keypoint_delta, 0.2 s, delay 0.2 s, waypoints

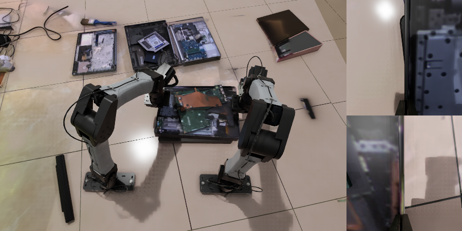R 276 785 445, -1 99 17, 99 3 -10, 4. L -76 783 475, 0 98 19, 99 2 -11, 5. Camera 847, -1 88 47, 100 1 0

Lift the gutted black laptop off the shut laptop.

R500478504508500496500500496 L500477504495502492505502492
